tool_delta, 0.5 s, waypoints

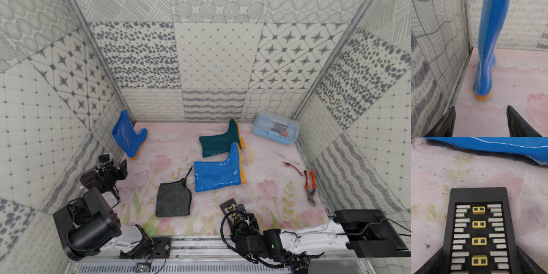R 151 785 149, -34 68 65, 89 2 45, 77. L -431 673 380, -10 27 96, 99 -1 10, 61. Camera 801, 1 77 63, 100 -1 0

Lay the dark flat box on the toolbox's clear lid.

R545496459501500502459 L500500500500500500501
